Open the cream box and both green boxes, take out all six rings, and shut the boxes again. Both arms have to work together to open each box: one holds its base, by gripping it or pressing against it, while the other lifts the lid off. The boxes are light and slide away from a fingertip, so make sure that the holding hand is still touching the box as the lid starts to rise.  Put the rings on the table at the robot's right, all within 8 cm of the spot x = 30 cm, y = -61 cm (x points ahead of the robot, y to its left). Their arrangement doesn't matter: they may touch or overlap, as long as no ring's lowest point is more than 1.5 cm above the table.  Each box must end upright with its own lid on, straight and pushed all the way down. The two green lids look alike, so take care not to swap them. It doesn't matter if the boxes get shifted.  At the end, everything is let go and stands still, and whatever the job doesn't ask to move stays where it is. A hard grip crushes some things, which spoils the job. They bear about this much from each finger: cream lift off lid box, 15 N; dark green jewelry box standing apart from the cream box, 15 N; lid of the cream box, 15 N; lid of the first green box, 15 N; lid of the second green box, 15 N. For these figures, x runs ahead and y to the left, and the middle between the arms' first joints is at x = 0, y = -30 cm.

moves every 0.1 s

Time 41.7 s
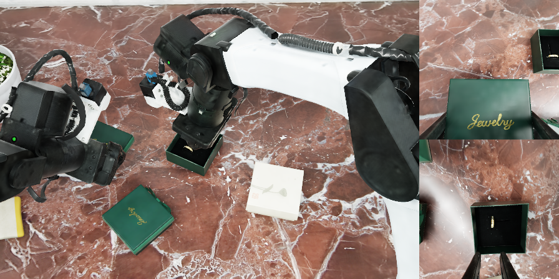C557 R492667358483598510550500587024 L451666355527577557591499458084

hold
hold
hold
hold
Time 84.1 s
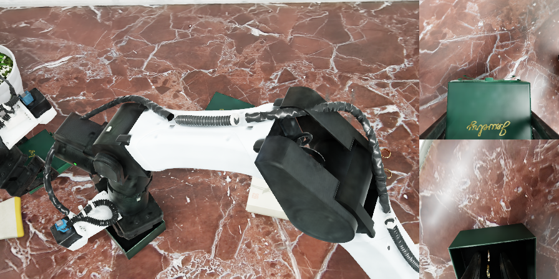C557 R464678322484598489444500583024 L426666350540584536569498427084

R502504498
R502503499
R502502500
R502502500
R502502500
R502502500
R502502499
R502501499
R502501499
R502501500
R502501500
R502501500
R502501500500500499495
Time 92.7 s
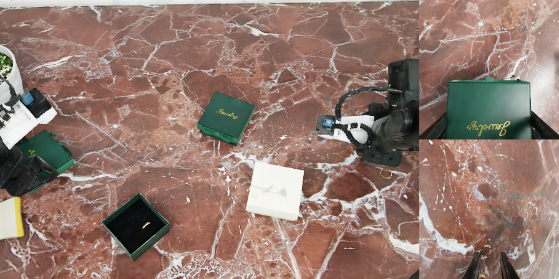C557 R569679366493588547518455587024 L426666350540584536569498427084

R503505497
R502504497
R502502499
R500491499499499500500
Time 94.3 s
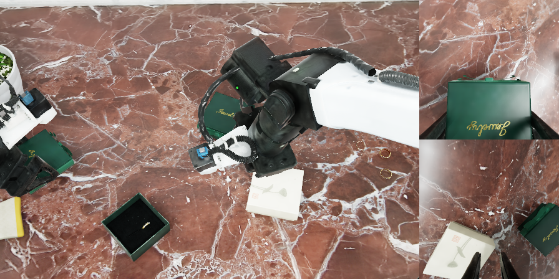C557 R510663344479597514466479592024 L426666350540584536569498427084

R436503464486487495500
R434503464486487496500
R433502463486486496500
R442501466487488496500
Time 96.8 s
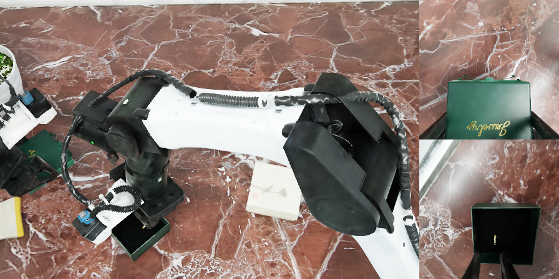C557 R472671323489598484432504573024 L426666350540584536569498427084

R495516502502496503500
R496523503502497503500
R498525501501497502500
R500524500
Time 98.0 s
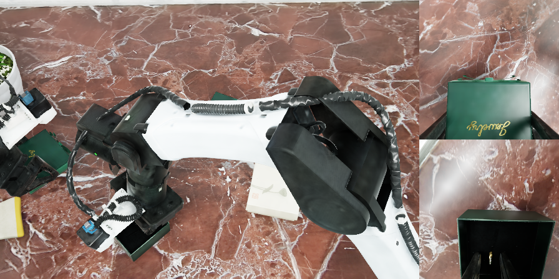C557 R471678324487598485430501571024 L426666350540584536569498427084

hold
hold
hold
hold
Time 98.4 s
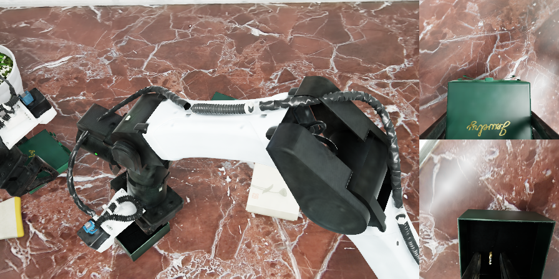C557 R471679324486598485429501571024 L426666350540584536569498427084

hold
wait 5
R501501500500500499495
R501501500500500499495
R501501500500501499495
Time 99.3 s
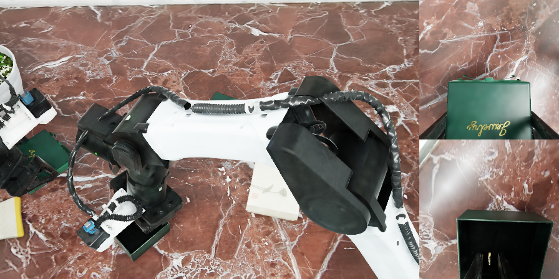C557 R470678324486598485429501571020 L426666350540584536569498427084

R502501500500501499495
R502501500500501499495
R503502500500501498495
R503501499500501498495
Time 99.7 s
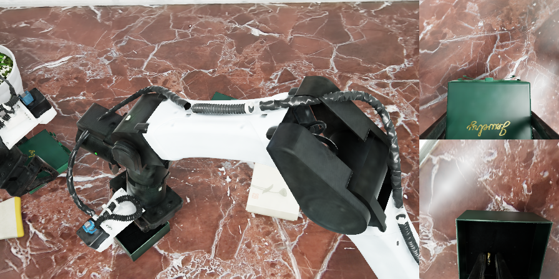C557 R470678324486598485429500571013 L426666350540584536569498427084

R503501499500501498495
R503502499500500498495
R503502500500500498495
R503501500500500498495
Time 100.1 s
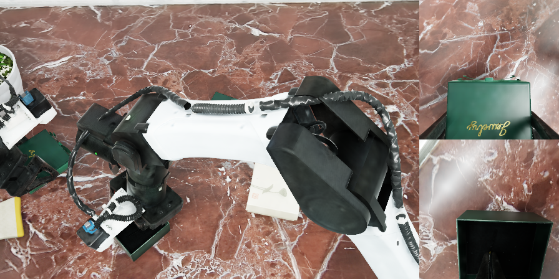C557 R470678324486598485429500571003 L426666350540584536569498427084

R503502500
R502501500
R502501500
R502501500
R502500500500500499508
R502500500
R502500500
R502500500
R502500500
hold
R502495500
R501490500
R500477500
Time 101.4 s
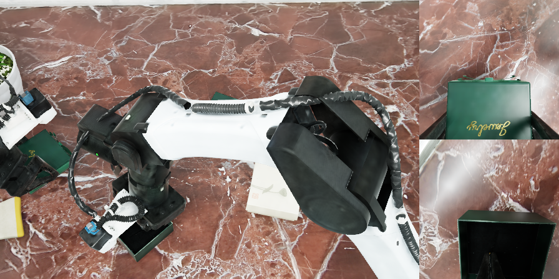C557 R473678323490598484429504571002 L426666350540584536569498427084

R496465501
R490461503502500505500
R489463504502500506500
R490471503502500507500
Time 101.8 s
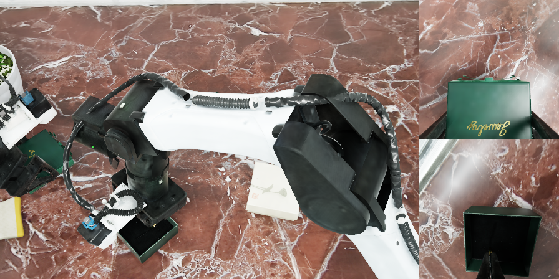C557 R474673323494598483429508570002 L426666350540584536569498427084

R489475503502500507500
R488478503502500508500
R485478504503501509500
R484479505503501510500
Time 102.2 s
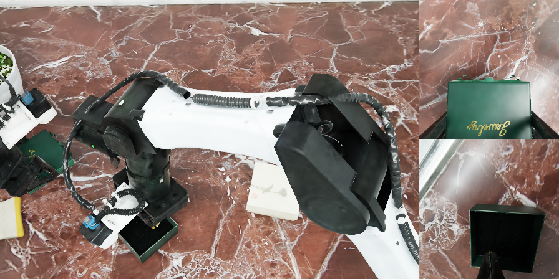C557 R475672323496598482430510570002 L426666350540584536569498427084

R484480505503500510500
R485480505503500510500
R486482504503500509500
R489486502502500507500
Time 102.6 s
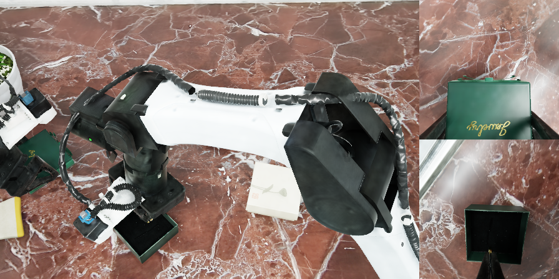C557 R472668324490598485429503571002 L426666350540584536569498427084

R493493501500500504500
R497500499
R500503498
R501504498
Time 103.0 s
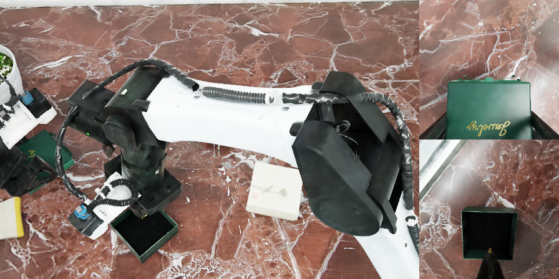C557 R471666324487598486429501571002 L426666350540584536569498427084

R501504499
R501504499
R501504499
R501504499
R501504500
R501504500
R501503500
R511492502501502500500 L500498500
R521480504503504500500 L500495500
R546476509506509501500 L507487494
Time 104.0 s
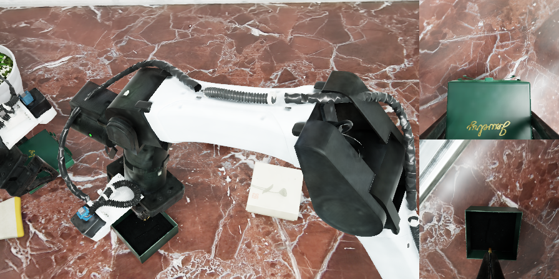C557 R473666323487598485430502572002 L426666350540584536569498427084

R565472516510514503500 L514478488
R578476523513517504500 L529464474
R576483528516518506500 L541457462
R574492528516518505500 L551465451496497499500
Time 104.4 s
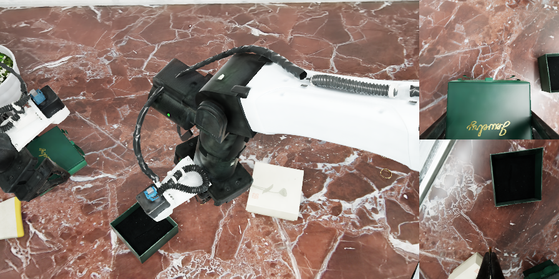C557 R498659327482598495444494582002 L438654342542582539565503424084

R574496527516517504500 L552479446494495499500
R574500528517517504500 L547516447492492500500
R575503528517516504500 L541548450491489501500
R575510526517515503500 L530559461492486503500
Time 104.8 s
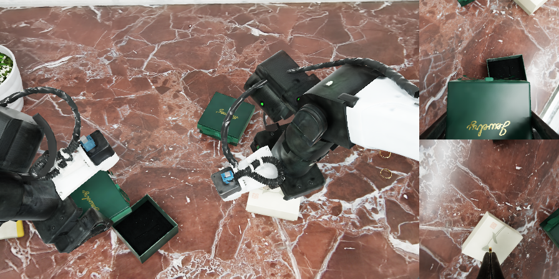C557 R524660333479597510464482592002 L456659321544584530558499419084

R574515526517514502500 L526547478498484501500
R574519525517513502500 L521523498503484498500
R574520525517512501500 L516511507505485497500
R572521525517510502500 L509502513505487497500
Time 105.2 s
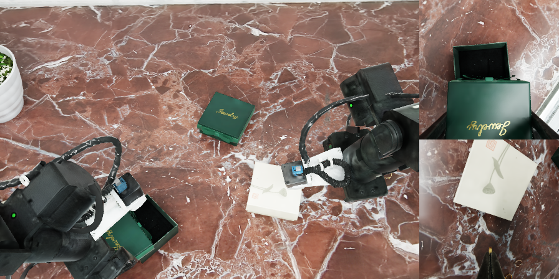C557 R550667339481595525486472595002 L463669314540587530563497423084

R569521524517508502500 L505500511505490497500
R554524522516506502500 L501500509503493498500
R540526519516503501500 L500500507503495499500
R519524515513499501500 L500500506502497500500
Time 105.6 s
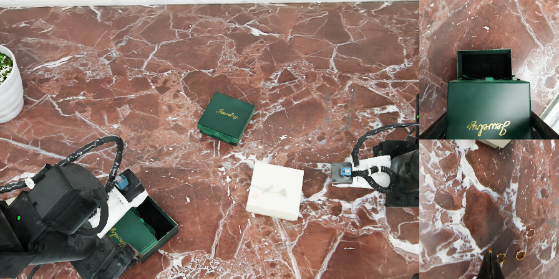C557 R569676343483591537500463593002 L464669316540585533567497426084

R508520512511498500500 L499500505502497500500
R502508512509497499500 L499500504
R501502509508498499500 L499501502
R501501504504499499522
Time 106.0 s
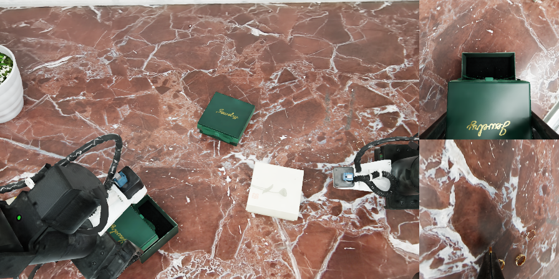C557 R570679346482589543499457590006 L464669317540585536569498427084

R501502500503499499522
R501503499502499499513
R501503498
R500502498
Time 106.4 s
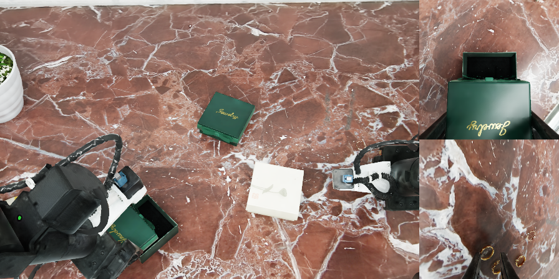C557 R570680345482588543498456590023 L463669317539585536569499428084

hold
R500490501
R501481501
R501464500
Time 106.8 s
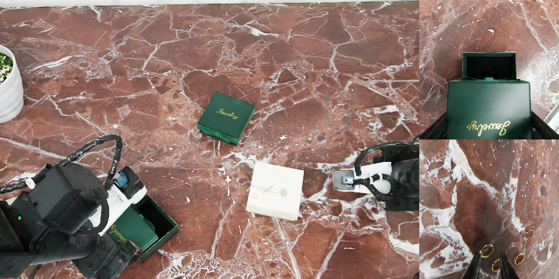C557 R570677345482588545498454589023 L463669317539585536569499428084

R500449501
R500452500
R499465495496500501500
R499487489493500501500
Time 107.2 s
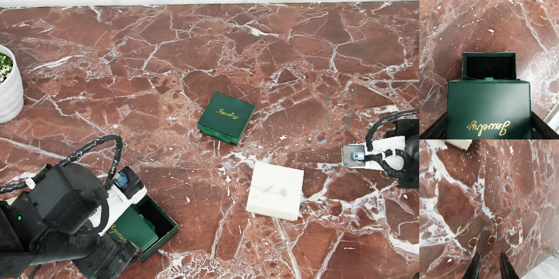C557 R570663348483586548497450587023 L463669317539585536569499428084

R498497488493500501500
R499498493495501501500
R500496497
R501494500
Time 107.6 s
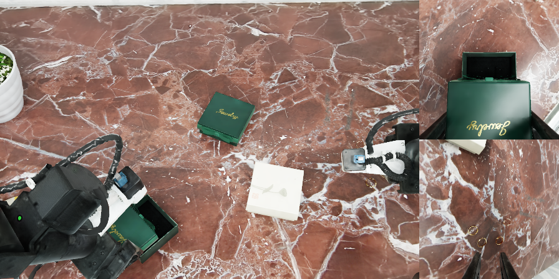C557 R570664345482588544497455589023 L463669317539585536569499428084

R501494501
R501494502
R501497501
hold
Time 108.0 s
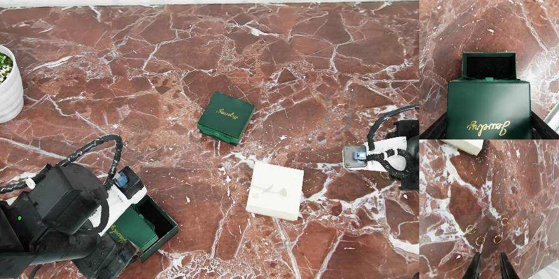C557 R570662346482588544497455589023 L463669317539585536569499428084

hold
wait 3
L504500503500500502500
L509499505500500504500
L518496512501500507500
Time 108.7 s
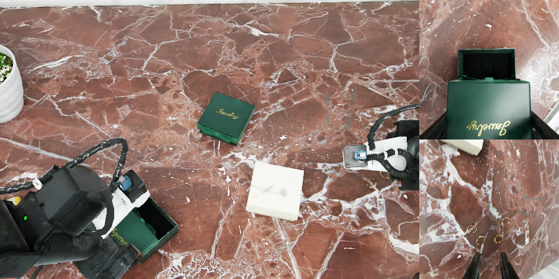C557 R570662346482588544498455589023 L464671316536587533568500426084

L527490519503499509500
L532486525505498508500
L531486525506497508500
L522488521505496506500
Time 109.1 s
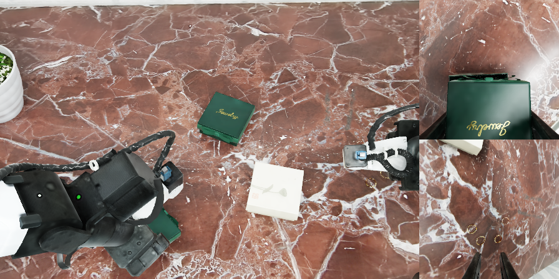C557 R570662346482588544498455589023 L474670321527591533566508425084

L514490517504496506500
L505493511503496504500
L500494507503497503500
L499495505502498501500
